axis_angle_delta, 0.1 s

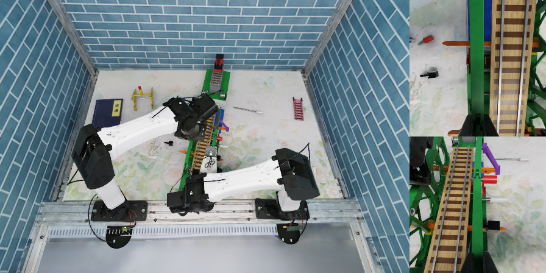R 125 -28 166, 82 -14 -55, -17 -99 0, 11. L 248 35 166, 33 -7 -94, -19 -98 0, 12. Camera -171 13 890, 49 -3 -87, -1 -100 2

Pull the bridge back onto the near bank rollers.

right position: -0.2 0.1 -0.3; rotation: 0.50 0.79 -0.35 1.0; gripper: 0.0
left position: -0.5 0.0 -0.3; rotation: -0.24 0.93 -0.27 0.7; gripper: 0.0
